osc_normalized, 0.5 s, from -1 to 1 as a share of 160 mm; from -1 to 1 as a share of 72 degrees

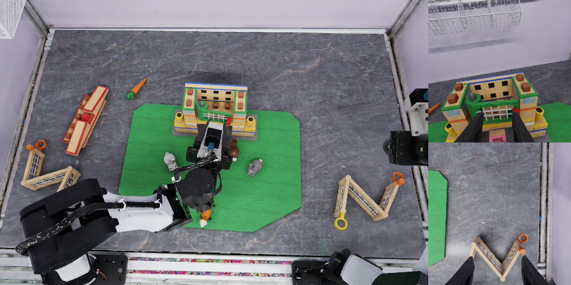R 267 -410 198, 41 0 -91, 1 -100 0, 52. L 322 -10 167, 99 -17 -4, -17 -98 -10, 33. Camera -1 -28 863, 38 3 -93, 3 -100 -2

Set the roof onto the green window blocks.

[0.000, 0.000, 0.000, 0.000, 0.000, 0.000, -0.15, 0.041, 0.788, -0.098, 0.166, 0.264, -0.039, 0.04]
